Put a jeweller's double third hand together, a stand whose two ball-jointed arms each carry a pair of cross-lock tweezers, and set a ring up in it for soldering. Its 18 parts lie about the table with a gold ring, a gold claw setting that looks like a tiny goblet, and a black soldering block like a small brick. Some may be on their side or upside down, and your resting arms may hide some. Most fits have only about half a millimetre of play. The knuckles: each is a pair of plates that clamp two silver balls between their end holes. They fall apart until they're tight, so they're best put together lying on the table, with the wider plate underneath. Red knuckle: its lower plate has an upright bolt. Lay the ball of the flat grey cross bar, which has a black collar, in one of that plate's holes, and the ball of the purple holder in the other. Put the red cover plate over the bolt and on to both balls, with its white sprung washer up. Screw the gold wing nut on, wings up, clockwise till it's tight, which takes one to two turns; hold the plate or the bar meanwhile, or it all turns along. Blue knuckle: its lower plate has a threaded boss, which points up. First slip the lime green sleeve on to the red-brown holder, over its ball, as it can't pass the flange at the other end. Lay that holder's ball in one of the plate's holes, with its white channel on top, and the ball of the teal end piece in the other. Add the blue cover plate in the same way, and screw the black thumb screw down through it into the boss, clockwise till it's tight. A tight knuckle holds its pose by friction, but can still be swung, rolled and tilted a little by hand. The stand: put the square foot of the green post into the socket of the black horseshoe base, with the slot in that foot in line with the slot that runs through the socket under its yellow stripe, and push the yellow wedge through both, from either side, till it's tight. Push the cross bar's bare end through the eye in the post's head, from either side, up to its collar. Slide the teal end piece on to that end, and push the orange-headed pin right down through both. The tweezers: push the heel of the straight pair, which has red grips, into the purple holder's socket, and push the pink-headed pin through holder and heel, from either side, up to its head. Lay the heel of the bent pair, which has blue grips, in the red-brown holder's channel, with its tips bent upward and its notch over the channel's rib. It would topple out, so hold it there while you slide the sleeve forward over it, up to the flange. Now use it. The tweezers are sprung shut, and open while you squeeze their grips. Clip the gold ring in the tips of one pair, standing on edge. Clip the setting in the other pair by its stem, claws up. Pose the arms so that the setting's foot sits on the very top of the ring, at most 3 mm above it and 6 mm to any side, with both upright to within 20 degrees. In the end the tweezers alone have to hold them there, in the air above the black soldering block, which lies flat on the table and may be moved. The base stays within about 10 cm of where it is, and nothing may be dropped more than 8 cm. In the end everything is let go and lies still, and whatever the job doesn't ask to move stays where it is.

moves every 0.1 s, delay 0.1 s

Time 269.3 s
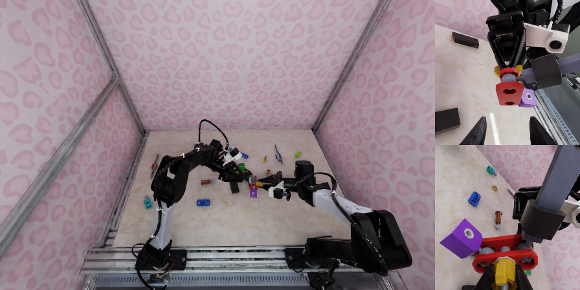C549 R543676350405525520493425565022 L528678356588519456470451418045

L516495495503500501500
L514487500506499499500
L511484502507498498500
L509485500506498498500
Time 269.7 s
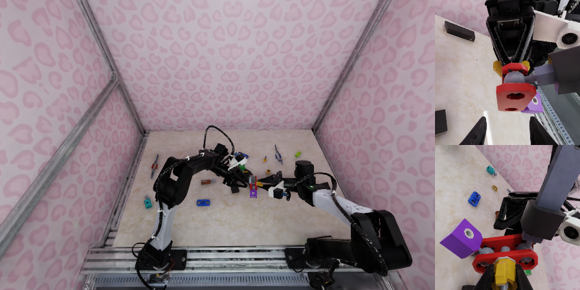C549 R543676350405525520493425565022 L533682353587520454470447421045

L509486500506499498500
L509487501506499498500
L507487501506499498500
L505488501506499498500
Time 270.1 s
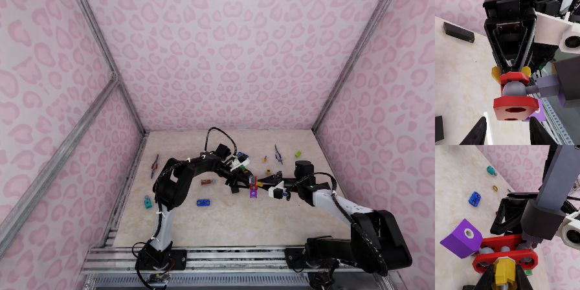C549 R543676350405526519493425566022 L535682352587520454470447421045

L504487502506499498500
L503485502506499498500
L502485502506499498500
L501485502506499498500
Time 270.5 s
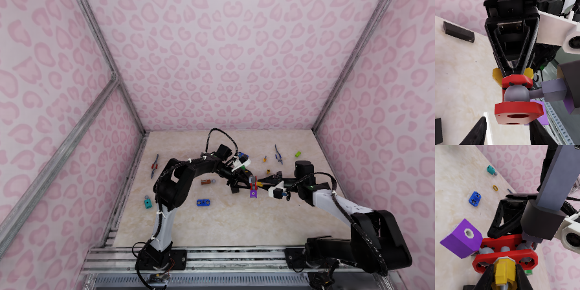C549 R543677350405526520493425566022 L537682352587520454471447421045

L500486502506499498500
L500486501506499498500
L500487501505499498500
L500492501504499498500
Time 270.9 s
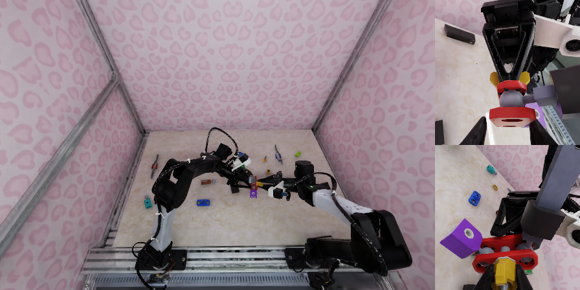C549 R543677350406526520493425566022 L537680352587520455470449419045

L501498501
L500502501
L500502501
hold
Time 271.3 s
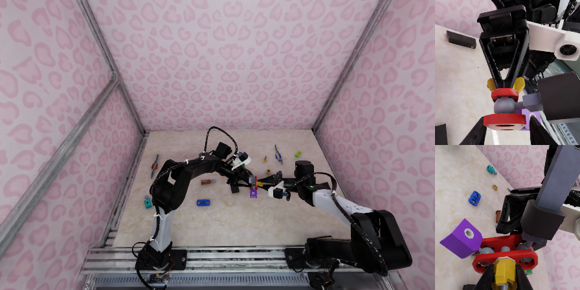C549 R543677350406526520493425566022 L537678352588520457470452417045

hold
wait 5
L500501500499500501460
L500501500499500501460
L500501499499501500469
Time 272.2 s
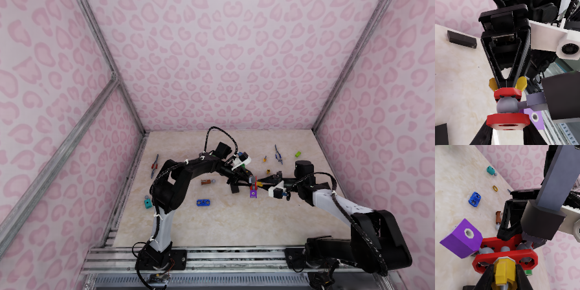C549 R543676350405526519493425566022 L537678352588521457471453417032

L500501499499501500469
L500501500499501500469
hold
hold
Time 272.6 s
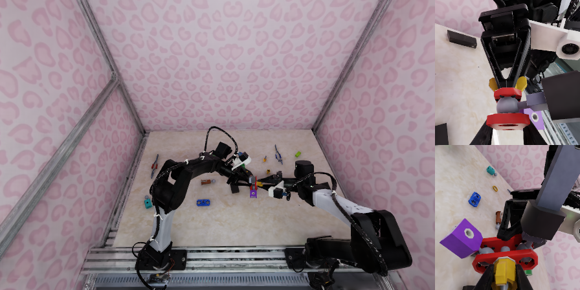C549 R543676350405526519493425566022 L537678352588521457471452417032

hold
hold
hold
R501501501492503501490
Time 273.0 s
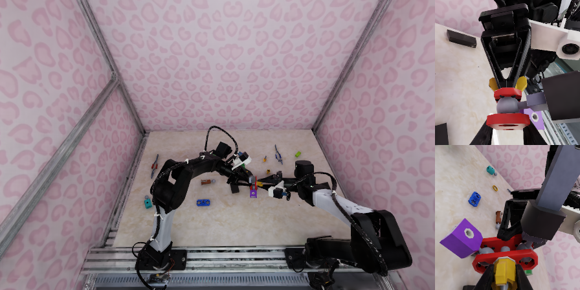C549 R543676350405526520493425566022 L537679352588521457471452417032

R501501501484505503490
R500500501485505503490
R501500501486504503490
R502501502489504502490 L502500501504500499490
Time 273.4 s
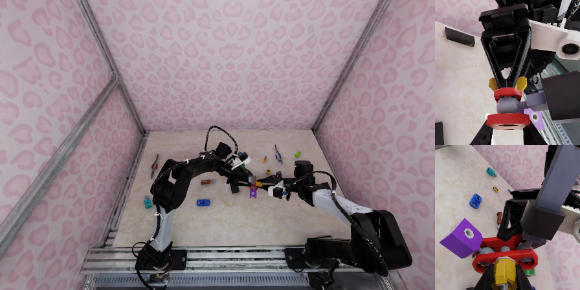C549 R543676350405526519494428569022 L536679352587520455471448420032

R502501502490504502490 L502500501505500499490
R502501502490504502490 L502500501505500499490
R502501502490504502490 L502500501505500499490
R502501502491504502490 L502500501505500499490
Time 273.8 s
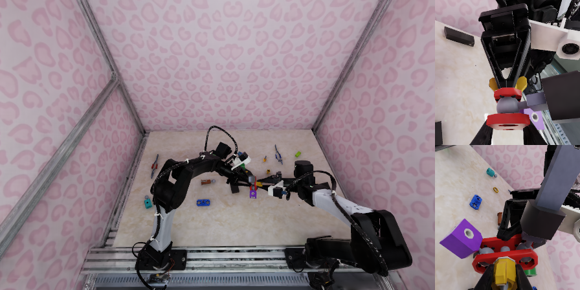C549 R543676350405526519495429571021 L536679352587520455471448420032

R502501502492504501490 L502500501505500499490
R502501502493503501490 L502501501504500499490
R502501502494503501490 L502501501504500499490
R502501501495502501490 L501501500504500499490
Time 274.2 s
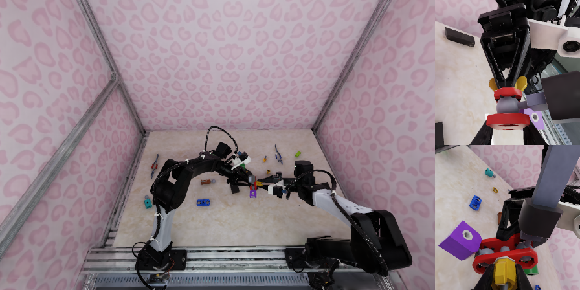C549 R543676350405526519497432574021 L536678352587520456471449419032

R502501501497501500490 L501501500503500500490
R501501500
hold
hold
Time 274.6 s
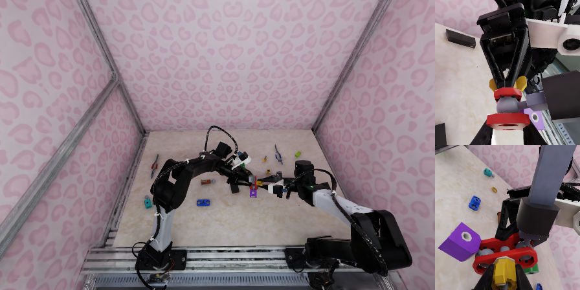C549 R543676350405525520498434575021 L537678352588520456470450419032

R500501499487503502490
R500501499476506505490
R500501499478506504490
R500501499484504503490
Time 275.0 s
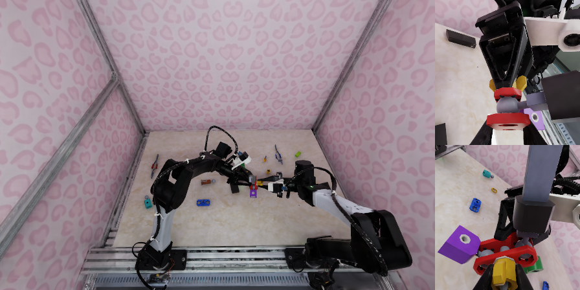C549 R543676350406526520502442582022 L537678352588520456470451418032

R500500499492502502490
R500500499496500501490
hold
L499499498497500501490
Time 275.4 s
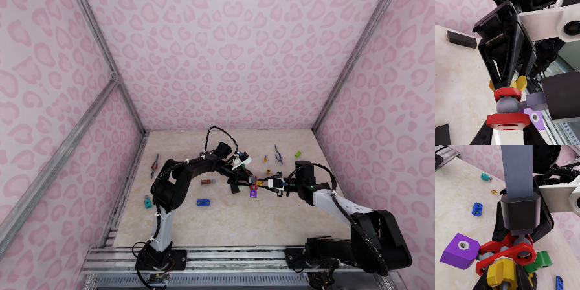C549 R544676351406526520506452588022 L537679353588521457470454417032

L499499498497500501490
L499499498497500501490
L499499499497500501490
L499499499497500501490
L499499499497500501490
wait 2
R499499500502499500514
R499499500503499500512
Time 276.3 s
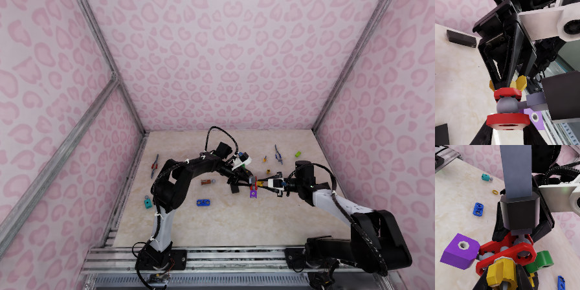C549 R544677350406526520506453588023 L537679352587521456470453417032

R508496499503499500510 L499498500
R512495495504498500500 L498496501496499499490
R516494494505498499500 L498496501496499499490
R514493493506497499500 L498496501495499500490
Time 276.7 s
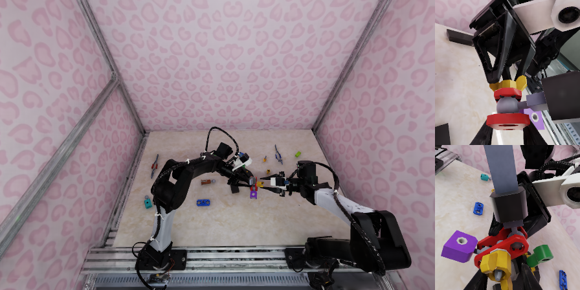C549 R547677351406526521508457590034 L537680352587523457470455416032

R511492492507497499500 L498496500496499500490
R506496487505495500500 L499494502
R503500483503494500500 L500493502
R503499484503494500500 L500493502501500497490
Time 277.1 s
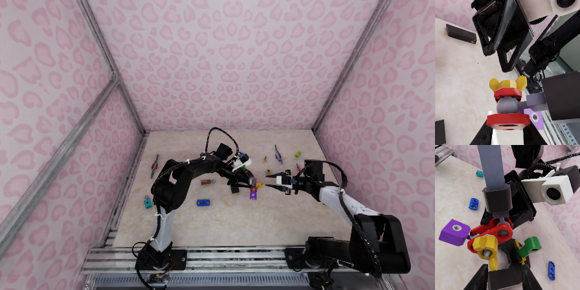C549 R552674352407527524510454588034 L537681351587523456472450418032

R503498485503494500500 L501493501502501497490
R502498486503494501500 L500494500502501497490
R499499486502494501500 L500495500
R496501487502494501500 L500495500
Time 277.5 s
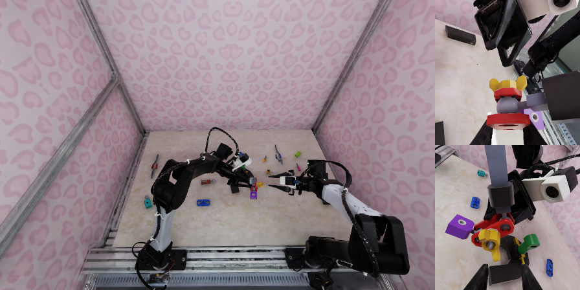C549 R555673351407527524509453588034 L537680351587522456471450418032

R495502488501495501500 L500497500
R495502489501495501500
R495502490501496501500
R495501491502496501500
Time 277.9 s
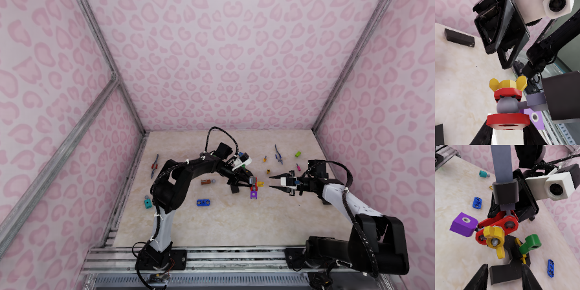C549 R555673350406527523508453588034 L537679351587521456470451418032

R495501492502496501500
R497502493
R497502494
R498503496
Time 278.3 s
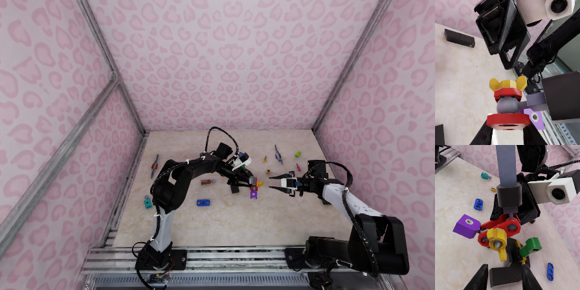C549 R555673349406526521506451587034 L537679351587521456470452418032

R498503497
R499503498
hold
hold
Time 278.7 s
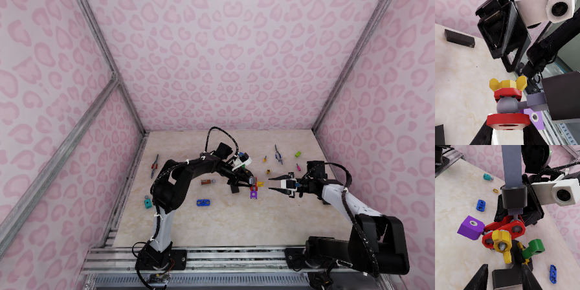C549 R554674348405526520505452587034 L537679351587521456470452418032

hold
hold
R496493508497504503527 L489497509503499498490
R491486515493507506527 L477492517507499497490
R489482520491508507516 L469489522509498495490
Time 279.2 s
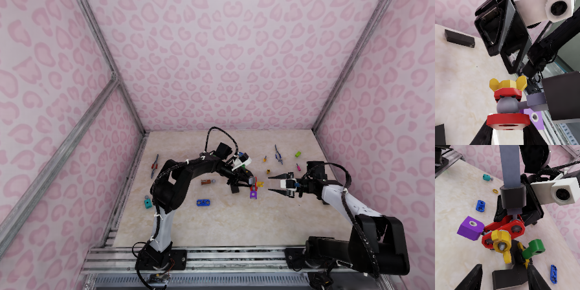C549 R554673348405525520507453588052 L536678352588521456470454417032

R487475530489512509500 L469488523513498493490
R486472537487515510500 L472495517515499492490
R485471541485518511500 L478497513517500492490
R486468545485520512500 L482495514519501490490
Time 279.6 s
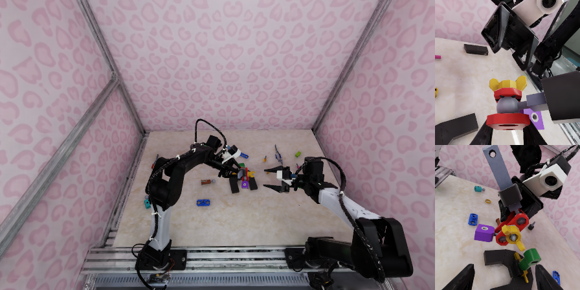C549 R548667353405518524516464592060 L527673361591521464470471409032

R492477537489517509500 L486493515520500489490
R499483529494514506500 L488492515521500489490
R503487522498510503500 L492493514521500489490
R503490517500508502500 L494491514522500488490
